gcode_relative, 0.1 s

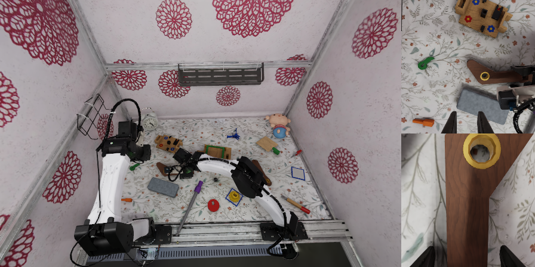R 317 168 25, 28 35 -90, 94 10 33, 61. L 287 319 253, 46 0 -89, -1 -100 0, 21. Camera -133 65 891, 64 -1 -77, -3 -100 -1

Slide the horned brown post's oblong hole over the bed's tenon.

T1 G91 G1 X-0.4 Y0.3 Z-0.2 A0.1 B0.0 C0.4 S21.0
T2 G91 G1 X0.0 Y0.0 Z0.0 A0.0 B0.0 C0.0 S20.2
